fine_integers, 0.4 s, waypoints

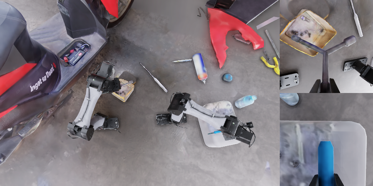R -111 -500 224, 6 -42 -91, -99 -14 -1, 22. L 175 96 233, 9 -39 -91, 7 -91 40, 14. Camera -164 -5 1298, 27 -2 -96, -8 -100 0
-11137,-50033,22380,21228,-18537,4794,2197,17500,9610,23271,27283,1288,1070,1411

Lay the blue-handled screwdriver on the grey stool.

-11920,-50963,22461,20940,-18415,5095,0,17489,9615,23289,27283,1281,1073,0
